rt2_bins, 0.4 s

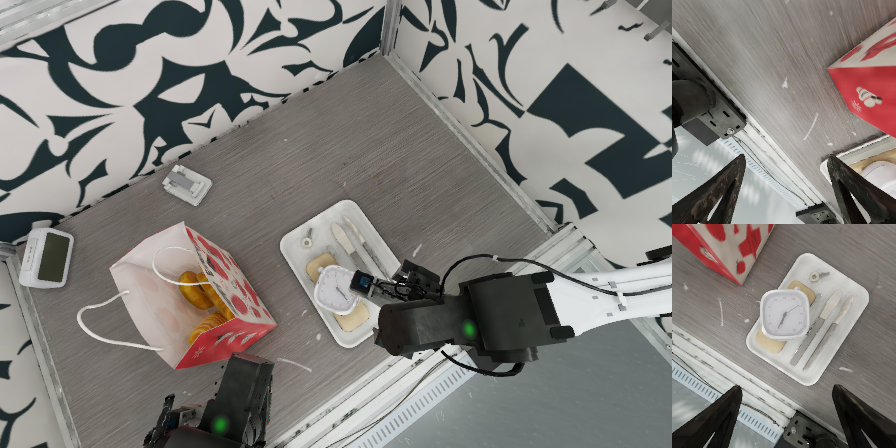R 136 -104 179, 34 22 -91, 55 -83 1, 91. L 119 183 138, 1 4 -100, 83 -56 -1, 83. Camera 149 -10 747, 27 -17 -95, -55 -83 -1

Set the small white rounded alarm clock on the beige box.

1 128 128 128 128 128 128 0 128 128 128 128 128 128 22
